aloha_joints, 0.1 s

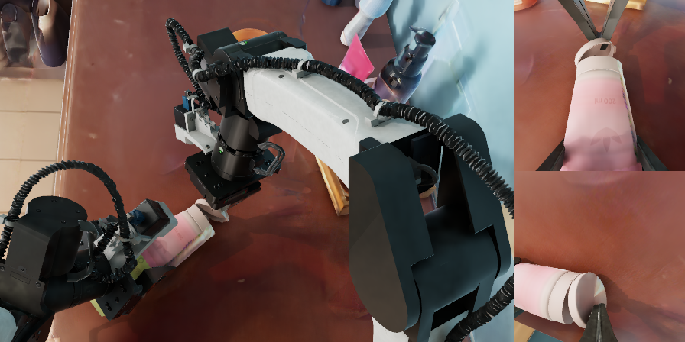R joints 23 116 87 -66 -8 -9, 319 -68 44, -15 10 -98, 51 -84 -16, 0. L joints -27 92 18 35 25 19, 261 18 16, 44 -69 -57, -85 -53 0, 54. Camera 7 6 699, 48 -17 -86, -8 -99 15
[-0.467, 1.606, 0.308, 0.617, 0.437, 0.329, 0.58, 0.401, 2.032, 1.521, -1.157, -0.148, -0.155, 0.00]

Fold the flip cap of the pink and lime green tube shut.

[-0.467, 1.606, 0.308, 0.617, 0.437, 0.329, 0.47, 0.424, 2.028, 1.475, -1.134, -0.159, -0.126, 0.00]
